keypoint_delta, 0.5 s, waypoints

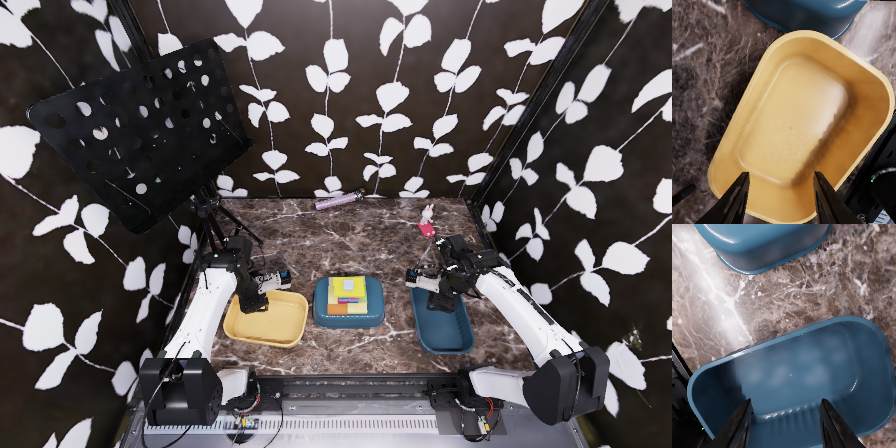R 294 759 322, -18 98 6, 36 1 93, 49. L -203 764 319, 19 98 8, 34 1 -94, 50. Camera 899, 1 78 62, 100 -2 0

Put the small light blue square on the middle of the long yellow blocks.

R510503497497500498496498508 L500500500499500505502500496
